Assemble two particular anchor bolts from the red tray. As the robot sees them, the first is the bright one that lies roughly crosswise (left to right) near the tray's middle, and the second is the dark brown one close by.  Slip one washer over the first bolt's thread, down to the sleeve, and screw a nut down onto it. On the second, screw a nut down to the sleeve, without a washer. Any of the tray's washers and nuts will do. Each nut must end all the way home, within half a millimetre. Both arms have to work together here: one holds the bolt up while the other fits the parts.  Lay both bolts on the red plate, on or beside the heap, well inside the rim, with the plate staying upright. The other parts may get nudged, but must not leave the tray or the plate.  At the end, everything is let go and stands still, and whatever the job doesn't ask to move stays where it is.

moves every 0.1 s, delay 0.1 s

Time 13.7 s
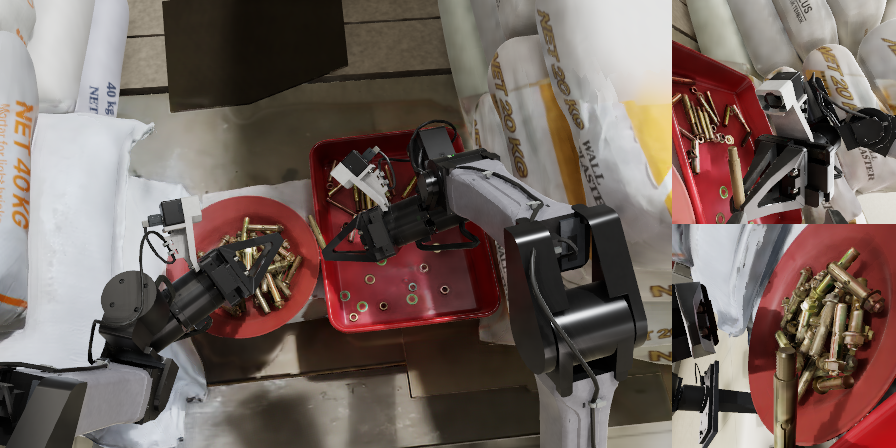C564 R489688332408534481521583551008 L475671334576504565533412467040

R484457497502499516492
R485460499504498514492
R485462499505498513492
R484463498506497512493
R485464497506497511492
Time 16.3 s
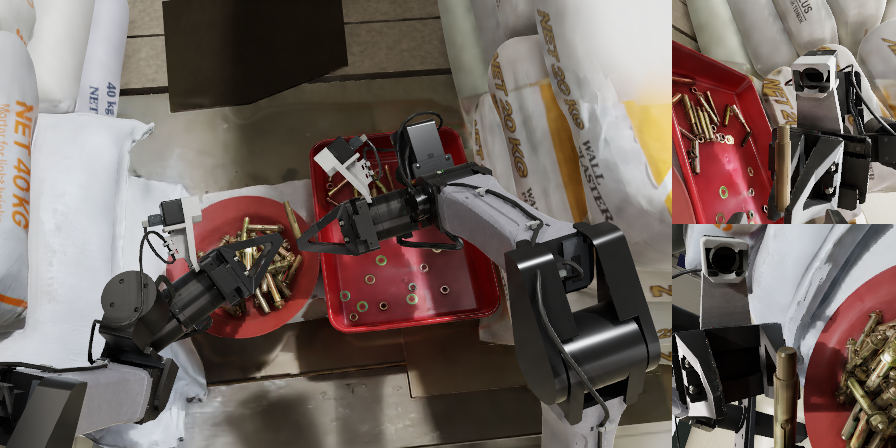C564 R482676331404518480505585552008 L475671334576504565533412467040

R500503500
hold
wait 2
L502500507
L503501513
L503501514
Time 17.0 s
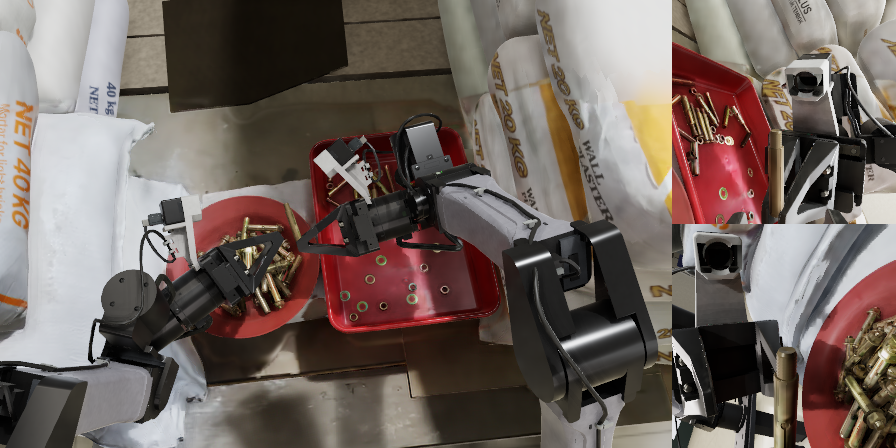C564 R482677331404518480505586551008 L475671335576503565533412466040

L505504511
L506505507
L506505505
L507505504
L508505504
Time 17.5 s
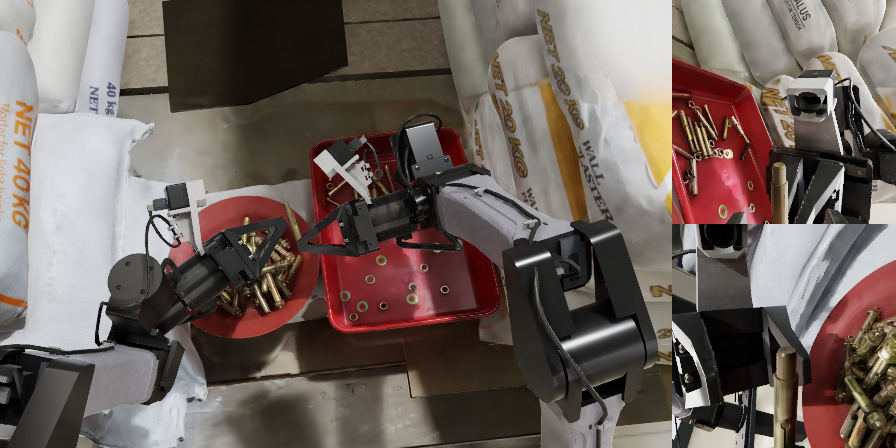C564 R482677331404518480505586551008 L477670339576502565533412465040

L509505506
L508505506
L507505506
L504506504
L503505503
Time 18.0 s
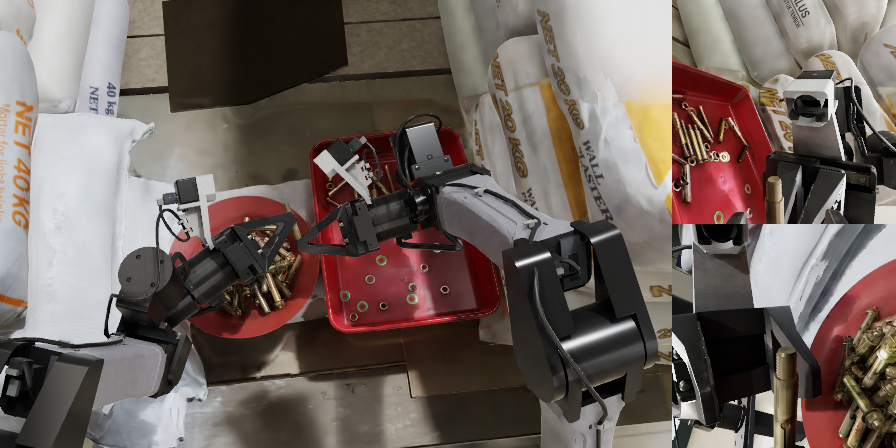C564 R482677331404518480506586551008 L479670340577502564532412465040

L502505502
L502504501
L502504501
L502504501
L502504501
L501503501
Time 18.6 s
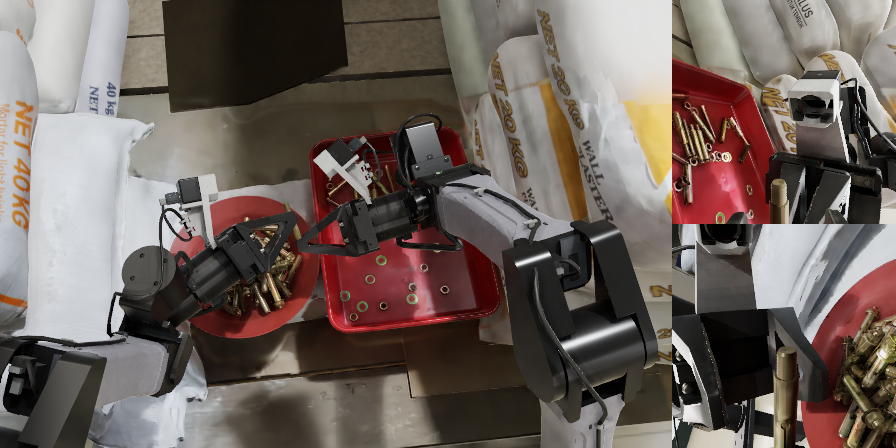C564 R482677331404518480506586551008 L480671341576503565533412466040

hold
hold
hold
hold
L500499500501500500460
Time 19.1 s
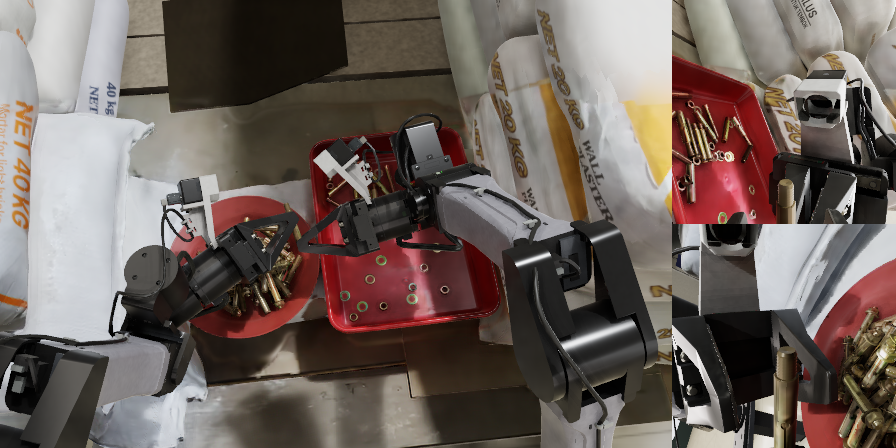C564 R482677331404518480506586551008 L480672341576504565533412467040

L500499499501500500460
L500499500501500500483
L500499499501500500491
L500499499501500500491
L500499499501500500491
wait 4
R500500500500500500524
R500500500500500500524
